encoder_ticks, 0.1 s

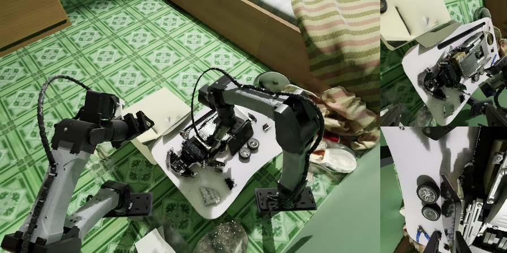R joints 42 109 86 -83 8 -91, 228 -124 366, -12 -29 -95, 71 65 -29, 21. L joints -16 48 62 -69 16 -39, 179 199 511, 45 -42 -79, 17 -82 54, 93. Camera -181 34 1121, 52 1 -86, -3 -100 -3
2525,3292,3025,1102,2134,1018,21,1870,2591,2753,1259,2235,1607,93

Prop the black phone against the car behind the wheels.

2524,3214,3083,1049,2143,1017,21,1870,2591,2753,1259,2235,1607,93
